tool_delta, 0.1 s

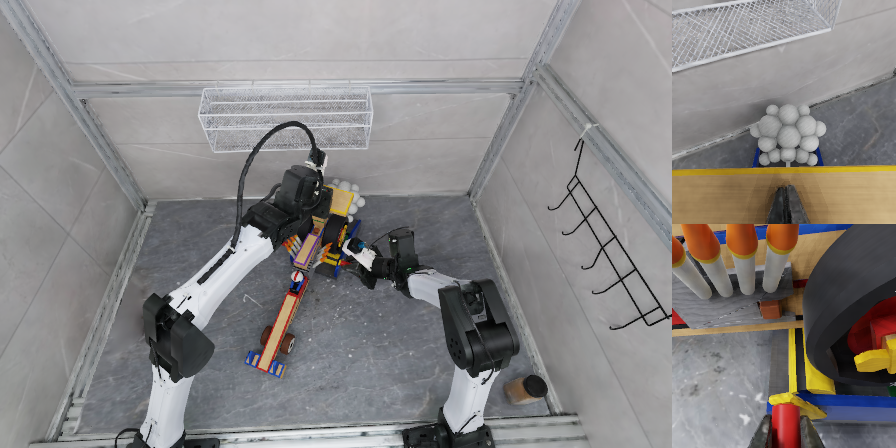R 47 828 497, -82 46 35, 36 -8 93, 15. L -26 620 586, 29 47 83, 94 0 -33, 0. Camera 912, 2 79 61, 100 -2 0

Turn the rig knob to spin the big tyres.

R527534486495503495485 L490499503500496501500
